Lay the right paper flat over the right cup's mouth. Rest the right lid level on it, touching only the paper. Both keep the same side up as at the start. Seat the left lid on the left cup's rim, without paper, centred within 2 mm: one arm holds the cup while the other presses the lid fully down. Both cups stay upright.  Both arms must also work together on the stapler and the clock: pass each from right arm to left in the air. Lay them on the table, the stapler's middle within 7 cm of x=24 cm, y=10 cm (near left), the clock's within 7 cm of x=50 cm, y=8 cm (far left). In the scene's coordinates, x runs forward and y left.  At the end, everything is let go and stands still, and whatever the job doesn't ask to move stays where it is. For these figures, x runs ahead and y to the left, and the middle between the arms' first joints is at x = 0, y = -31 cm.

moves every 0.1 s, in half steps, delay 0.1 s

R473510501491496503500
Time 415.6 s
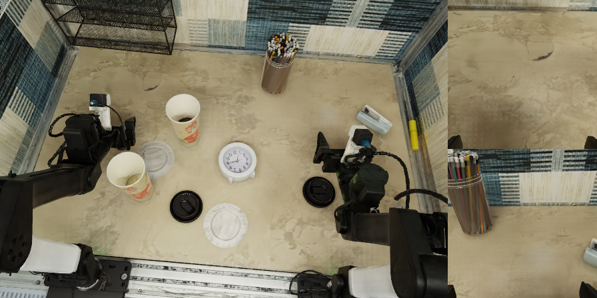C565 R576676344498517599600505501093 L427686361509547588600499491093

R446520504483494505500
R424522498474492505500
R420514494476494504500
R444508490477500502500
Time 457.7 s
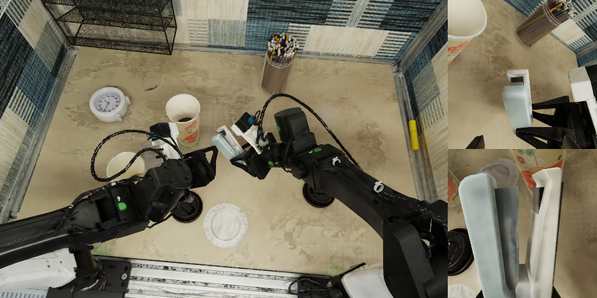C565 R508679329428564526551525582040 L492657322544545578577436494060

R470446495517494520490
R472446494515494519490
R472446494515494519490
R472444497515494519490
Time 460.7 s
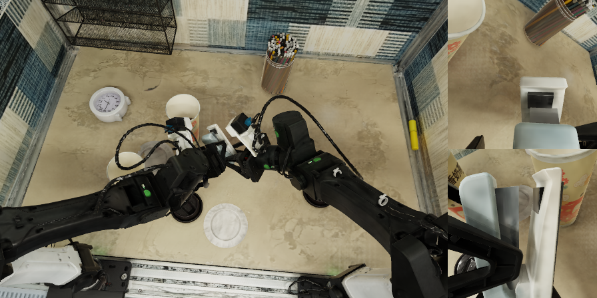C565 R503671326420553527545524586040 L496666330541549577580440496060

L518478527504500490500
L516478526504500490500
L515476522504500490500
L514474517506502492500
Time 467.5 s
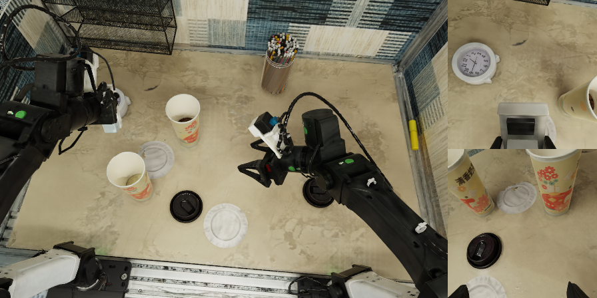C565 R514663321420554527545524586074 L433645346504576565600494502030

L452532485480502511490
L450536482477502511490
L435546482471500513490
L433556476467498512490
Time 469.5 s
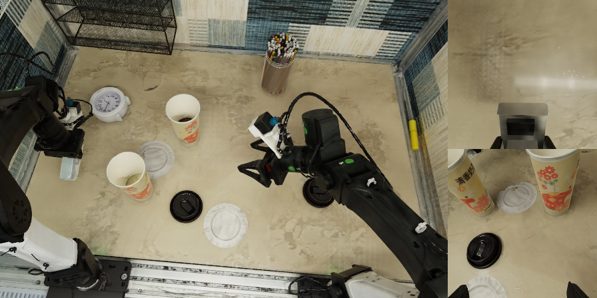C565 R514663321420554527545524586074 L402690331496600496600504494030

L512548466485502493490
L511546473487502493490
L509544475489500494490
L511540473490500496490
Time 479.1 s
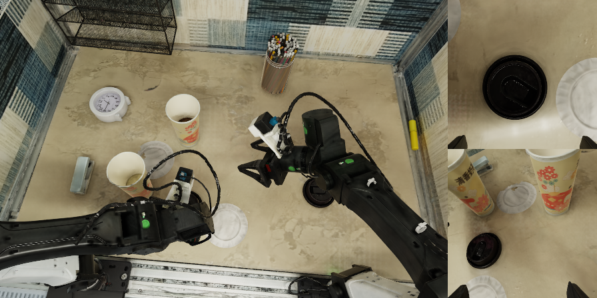C565 R514663321420554527545524586074 L477685294511589544596501473086

L489516500509496497500
L489516500509496497500
L489514500509496497500
L491512503510496499500
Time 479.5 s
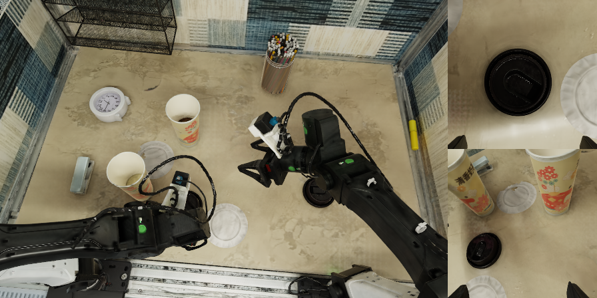C565 R514663321420554527545524586074 L475686292512589544596500474086

L494510506510496499500
L496506507510496499500
L497506508508496500500
L497504508508498500500
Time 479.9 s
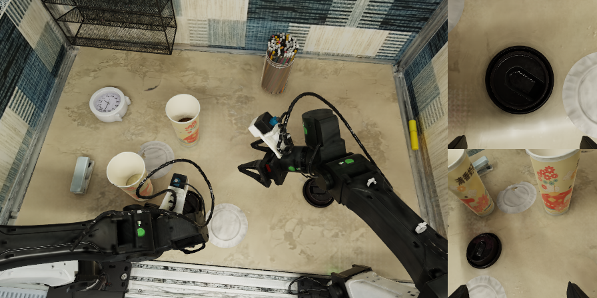C565 R514663321420554527545524586074 L475687292512589545597500475086

L497506508508498500500
L497506508508500500500
L498504507
L500502506
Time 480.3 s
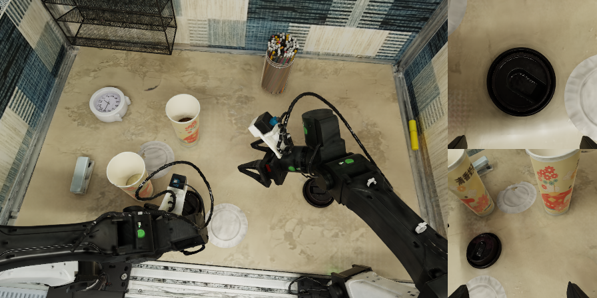C565 R514663321420554527545524586074 L474688292511588547597501475086

L501498504
hold
hold
hold
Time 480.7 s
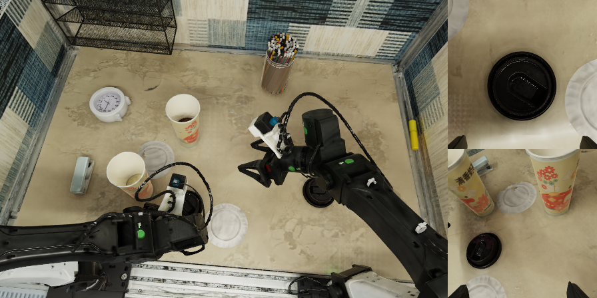C565 R514663321420554527545524586074 L474687293512587549597501476086

hold
L500510506
L501518513
L502528520
L505534526
L511540526
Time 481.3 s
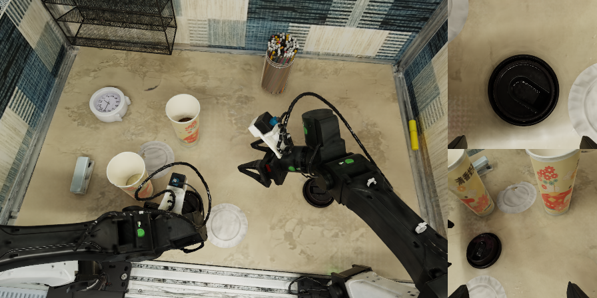C565 R514663321420554527545524586074 L474690295511586549597501476086

L514544526
L516542523
L518538519494502497500
L517530512494504497500
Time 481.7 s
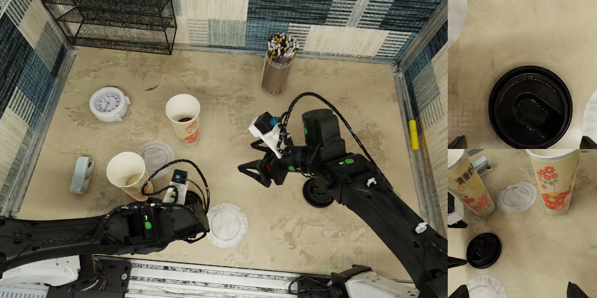C565 R514663321420554527545524586074 L474696299510586550597503476086

L517526509494504497500
L513526507494504497500
L511526506494502497500
L508522503
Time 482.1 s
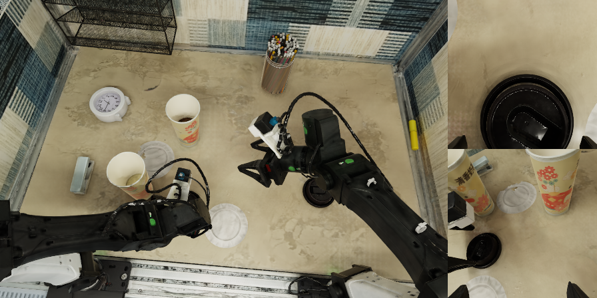C565 R514663321420554527545524586074 L475699301511586550597502476086

L508522503
L508522506
L507524504
L507520502
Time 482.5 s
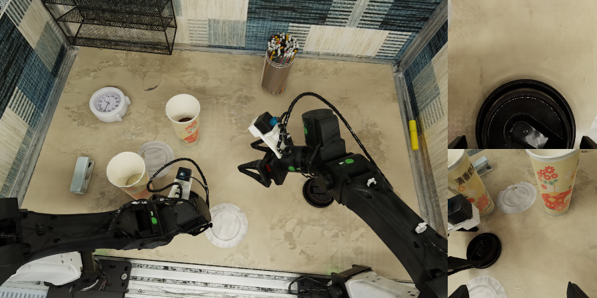C565 R514663321420554527545524586074 L476701303511586550597501476086

L507516499
L504512499
L503512497
L502512496493502501500
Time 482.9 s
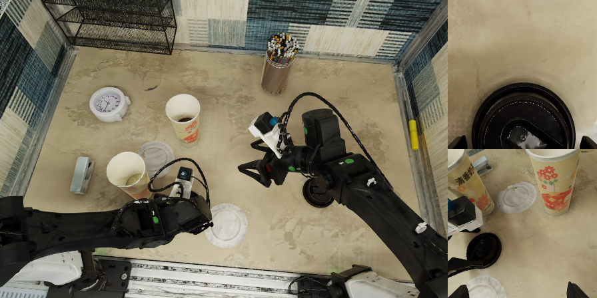C565 R514663321420554527545524586074 L476701303512586550597501476086

L502512496493502501500
L502510496
L501506499
hold
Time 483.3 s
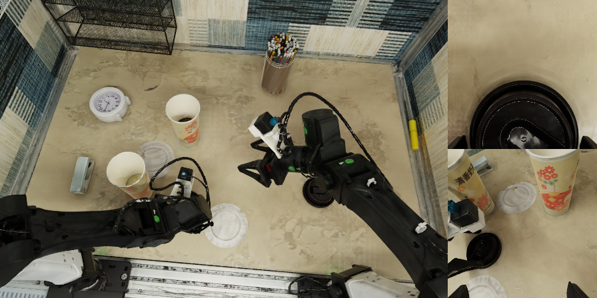C565 R514663321420554527545524586074 L476703302512587548597501475086

hold
hold
hold
R500500500500500500519 L500500500501498501463
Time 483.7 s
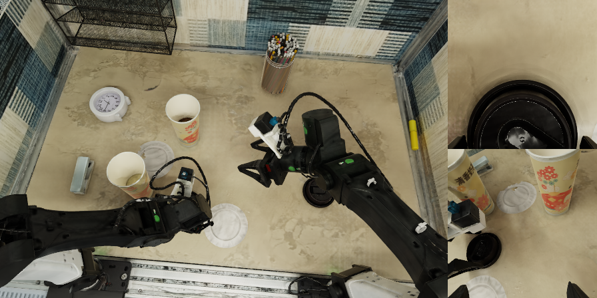C565 R514663321420554527545524586074 L476703302512587547597500474086

R500500500500500500519 L500500500501498501463
R500500500500500500510 L500498500503498500480
L499498501500498500486
L499498501500498500486
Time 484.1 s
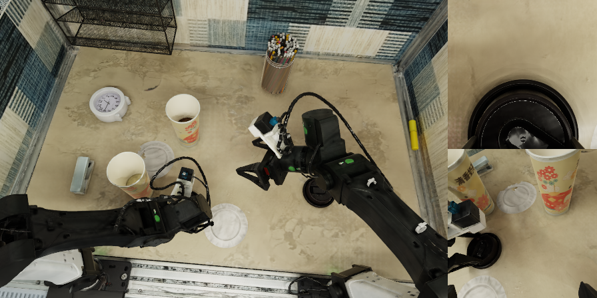C565 R514663321420554527545524586092 L476703302512587547597500475065

L499498501501498501486
L500482500
L499466501
L500444503
L501424504
L513410496499508499490
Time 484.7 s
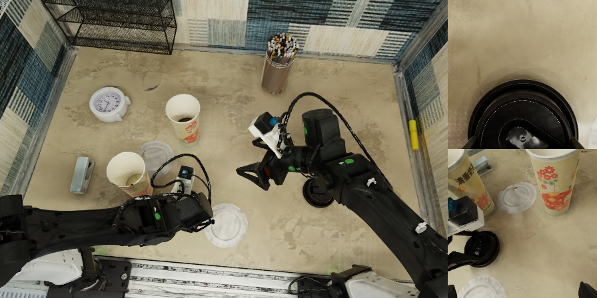C565 R514663321420554527545524586092 L477698303511588547597501475065

L520408486496516501490
L519424482493518507490
L517426481491522505490
L513422485491526503490
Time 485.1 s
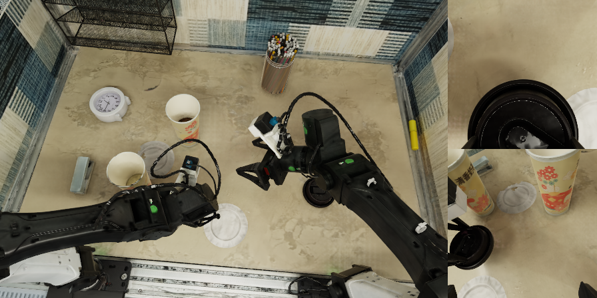C565 R514663321420554527545524586092 L481685303514588546596500471065

L516414488493528501490
L507404496496528496490
L499402501499526493490
L487404507499524493490
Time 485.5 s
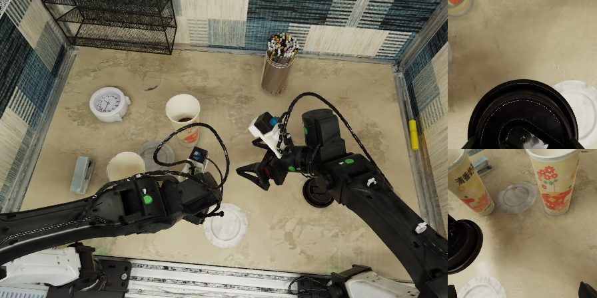C565 R514663321420554527545524586092 L484672303520588543592498460065

R486502502503496503500 L477406508502524493490
R470506506506492506500 L471408511503524492490
R457508510508490509500 L463412510503522492490
R442518506508484512500 L453418509506522492490
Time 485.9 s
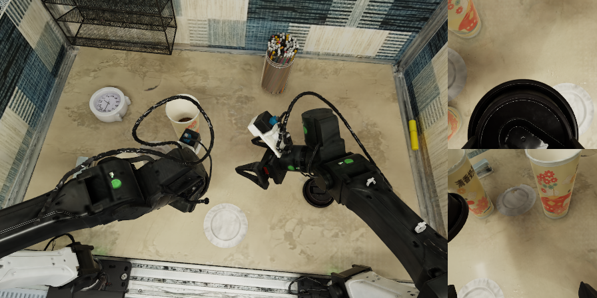C565 R512663323419552527543522588092 L480658307526586543589495455065

R434522500507482516500 L446422507507520493490
R431518497508480517500 L440430504509520495490
R428512494509480519500 L431440500509520497490
R428508494512478522500 L425450497510520499490
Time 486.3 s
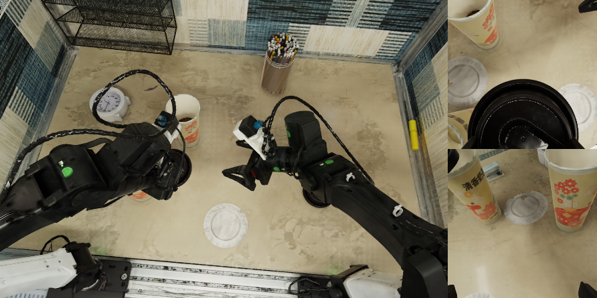C565 R503667322414547521534521591092 L470648310530584545587495451065

R427508493512478522500 L422458491508518500490
R428510491512480522500 L424474484506518503490
R430508490512480522500 L426492477503518506490
R432508487512480522500 L427502473500518506490
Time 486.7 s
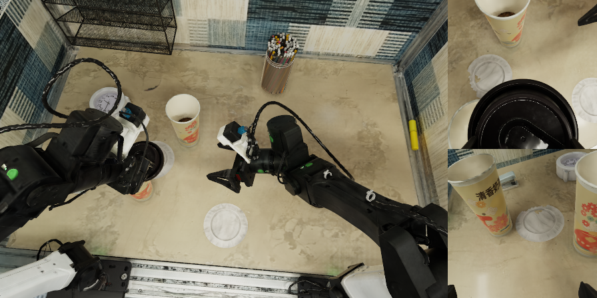C565 R493670321409539515524519595092 L455644311528583548587499451065

R427508487514478523500 L429522463496518507490
R421512484515478524500 L436536456490518507490
R437508486512480522500 L460534458490520504490
R435504487516482523500 L474526458493520501490
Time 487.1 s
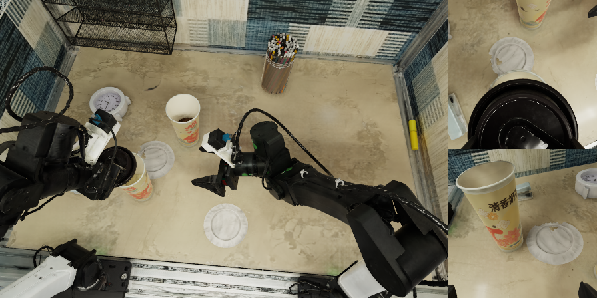C565 R482674318405530507513516598092 L441648307523586545588502452065

R435498490518482524500 L484516460496520498490
R438498490516484523500 L488510464497518497490
R441498490515484522500 L499504473499516496490
R451488495517488520500 L510502482499514496490
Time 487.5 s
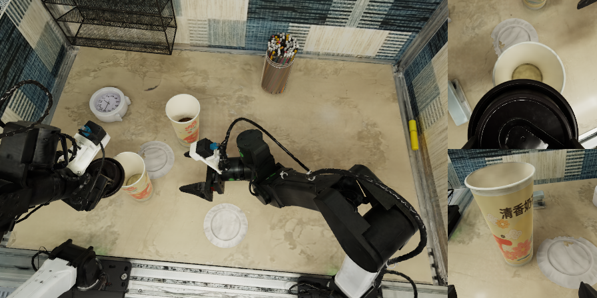C565 R475677317403523502505511599092 L437650303524587543586502448065

R453488495517488520500 L514502489500512494490
R461492493512490516500 L513500493500510494490
R470494495508492512500 L511500495500508494490
R475496494507494510500 L511500495500508494490
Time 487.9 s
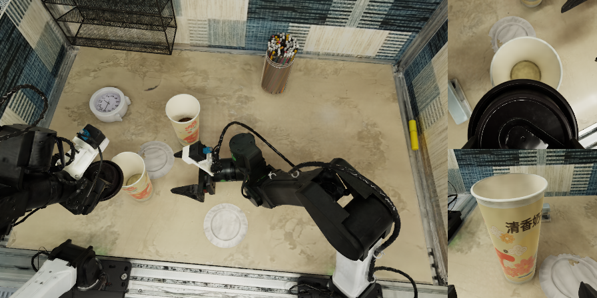C565 R470676316401516499500505600092 L437650302525587542584502446065

R476498492507492510500 L510500496502506496490
R473504489504492510500 L507500496502504496490
R475508488503492509500 L504498499
R473506487503492509500 L501496501
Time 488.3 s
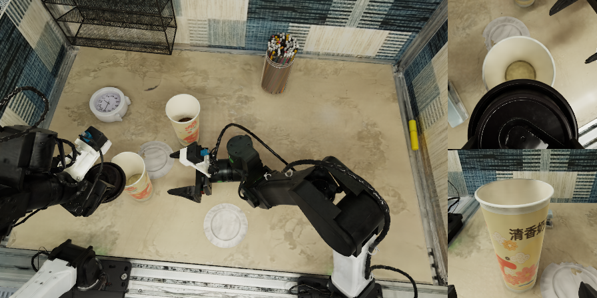C565 R468677315401513498498503600092 L438650301528587541583500444065

R479502490504494507500
R483500494503494506500
R489500497501496504500 L498498504
R489502497
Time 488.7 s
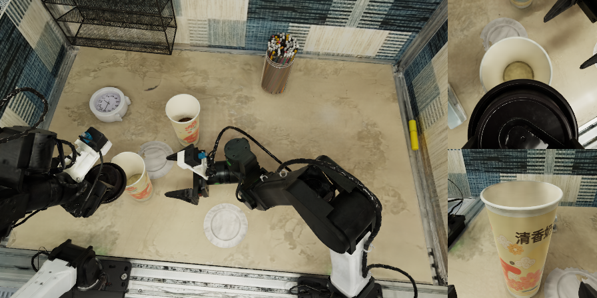C565 R466676314401511496496502600092 L439650301528587541582500443065

R489504497
R489506497
R492504497
R494502497
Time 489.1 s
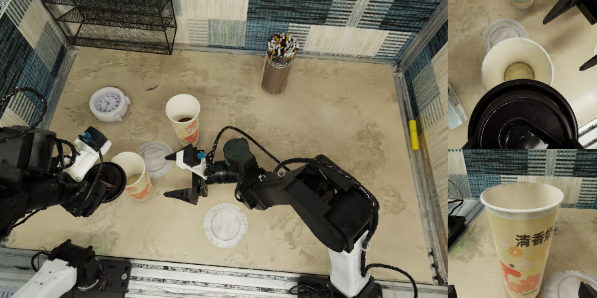C565 R465677314401511495496502600092 L438650301528587541583500444065

hold
hold
hold
hold
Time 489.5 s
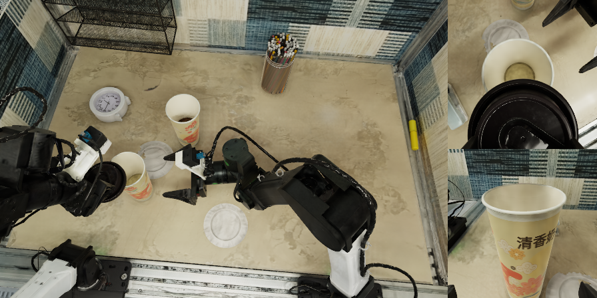C565 R465677314401510495495502600092 L438650302528587542583500444065

hold
R484506504501500501500
R467510506501500504500
R449516507500500506500
R445516506498502507500
